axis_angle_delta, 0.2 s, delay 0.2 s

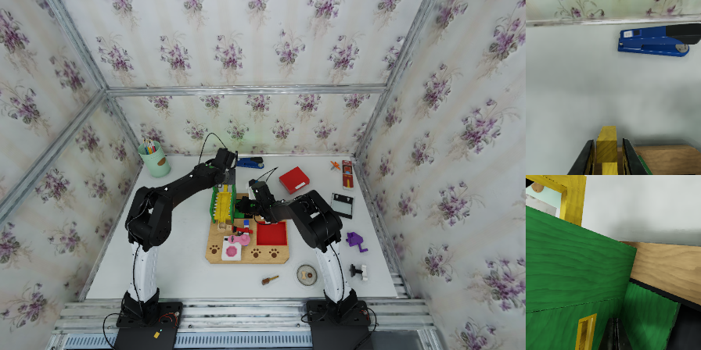R 405 45 40, 38 74 -56, 22 -66 -72, 0. L 510 98 116, 63 0 -77, -2 -100 -2, 25. Camera -127 -60 887, 64 -1 -77, -1 -100 0

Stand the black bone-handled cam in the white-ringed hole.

right position: 0.1 -2.1 0.5; rotation: -0.17 0.14 -0.98 0.8
left position: 0.4 5.6 5.8; rotation: 0.76 0.45 -0.47 22.9; gripper: 6.2
